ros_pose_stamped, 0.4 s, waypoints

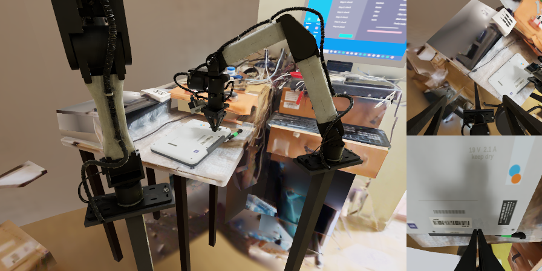R 246 -3 53, 0 1 -100, 64 -77 -1, 3. L 273 334 307, 45 -3 -89, -4 -100 2, 94. Camera -446 256 421, 84 -26 -48, -30 -96 0
right_pose: {position: {x: 0.2457, y: -0.0029, z: 0.0530}, orientation: {x: -0.940, y: -0.340, z: -0.003, w: 0.007}}
right_gripper: {position: 0.0031}
left_pose: {position: {x: 0.2735, y: 0.3336, z: 0.3068}, orientation: {x: 0.973, y: -0.015, z: 0.230, w: 0.014}}
left_gripper: {position: 0.0940}

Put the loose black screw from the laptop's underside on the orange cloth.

right_pose: {position: {x: 0.2889, y: -0.0281, z: 0.1384}, orientation: {x: -0.950, y: -0.308, z: -0.045, w: 0.010}}
right_gripper: {position: 0.0000}
left_pose: {position: {x: 0.2518, y: 0.2565, z: 0.2663}, orientation: {x: 0.986, y: -0.043, z: 0.161, w: 0.006}}
left_gripper: {position: 0.0873}
